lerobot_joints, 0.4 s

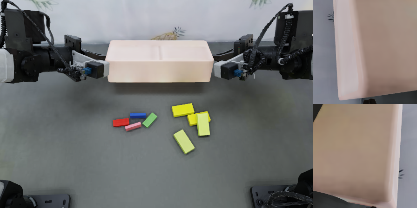R joints 4 96 42 9 -47 -101, 364 -162 90, 44 76 -48, 58 17 80, 0. L joints -7 97 44 9 44 96, 369 147 91, 43 -75 -50, -62 16 -77, 0. Camera -4 25 549, 44 -4 -89, -4 -100 2
{"right_j1.pos": 3.9, "right_j2.pos": 95.9, "right_j3.pos": 41.7, "right_j4.pos": 9.3, "right_j5.pos": -46.7, "right_j6.pos": -101.0, "right_grip.pos": 0, "left_j1.pos": -7.2, "left_j2.pos": 96.7, "left_j3.pos": 43.7, "left_j4.pos": 8.9, "left_j5.pos": 43.5, "left_j6.pos": 96.3, "left_grip.pos": 0}

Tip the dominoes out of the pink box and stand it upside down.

{"right_j1.pos": 8.5, "right_j2.pos": 97.2, "right_j3.pos": 31.8, "right_j4.pos": 28.8, "right_j5.pos": -48.2, "right_j6.pos": -104.5, "right_grip.pos": 0, "left_j1.pos": -13.0, "left_j2.pos": 99.3, "left_j3.pos": 35.0, "left_j4.pos": 30.7, "left_j5.pos": 42.1, "left_j6.pos": 100.5, "left_grip.pos": 0}
